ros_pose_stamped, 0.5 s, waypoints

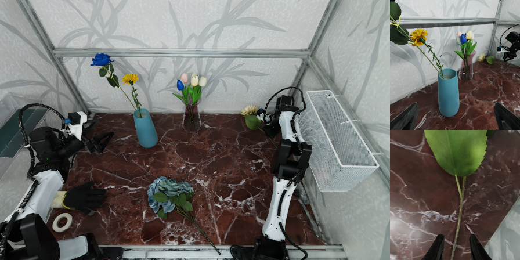R 538 -445 71, 31 -5 -95, 52 -83 21, 28. L 378 282 299, 76 -64 -10, -65 -76 2, 95. Camera -115 -63 885, 64 0 -77, 0 -100 0
right_pose: {position: {x: 0.5379, y: -0.4448, z: 0.0710}, orientation: {x: 0.945, y: 0.286, z: 0.143, w: 0.069}}
right_gripper: {position: 0.0284}
left_pose: {position: {x: 0.3783, y: 0.2818, z: 0.2989}, orientation: {x: 0.698, y: -0.248, z: 0.629, w: 0.238}}
left_gripper: {position: 0.0946}

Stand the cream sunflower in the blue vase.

right_pose: {position: {x: 0.5590, y: -0.4526, z: 0.0165}, orientation: {x: 0.948, y: 0.272, z: 0.149, w: 0.076}}
right_gripper: {position: 0.0286}
left_gripper: {position: 0.0948}
